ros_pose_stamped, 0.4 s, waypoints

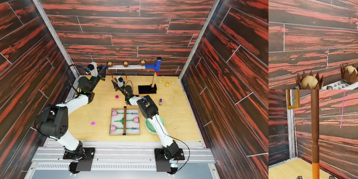R 545 121 170, 65 71 27, 74 -67 -1, 29. L 486 162 368, 84 -44 33, -47 -88 1, 30. Camera -112 -47 859, 63 -2 -78, 0 -100 2
right_pose: {position: {x: 0.5454, y: 0.1210, z: 0.1697}, orientation: {x: -0.556, y: -0.241, z: -0.727, w: 0.323}}
right_gripper: {position: 0.0289}
left_pose: {position: {x: 0.4864, y: 0.1615, z: 0.3683}, orientation: {x: 0.564, y: -0.135, z: 0.790, w: 0.199}}
left_gripper: {position: 0.0300}

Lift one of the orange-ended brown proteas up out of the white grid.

right_pose: {position: {x: 0.5517, y: 0.1277, z: 0.1780}, orientation: {x: -0.554, y: -0.235, z: -0.734, w: 0.316}}
right_gripper: {position: 0.0300}
left_pose: {position: {x: 0.4924, y: 0.1593, z: 0.3483}, orientation: {x: 0.597, y: -0.145, z: 0.767, w: 0.187}}
left_gripper: {position: 0.0298}
